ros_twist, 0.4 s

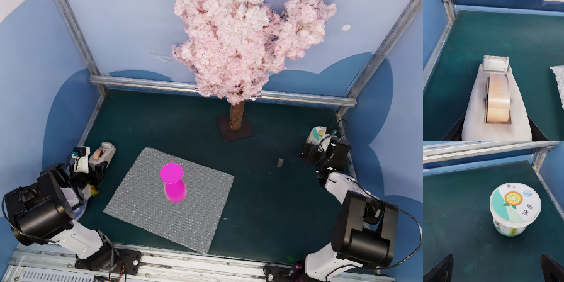R 447 -386 108, 81 -9 -58, -14 -99 -4, 94. L 319 443 53, 89 -9 -44, -6 -99 8, 57. Camera -93 -13 896, 56 3 -83, 10 -99 3

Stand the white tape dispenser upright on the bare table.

right_twist: {linear: {x: -0.001, y: 0.003, z: -0.002}, angular: {x: 0.00, y: 0.00, z: 0.01}}
right_gripper: {position: 0.095}
left_twist: {linear: {x: -0.001, y: -0.002, z: -0.069}, angular: {x: 0.00, y: 0.00, z: -0.01}}
left_gripper: {position: 0.016}
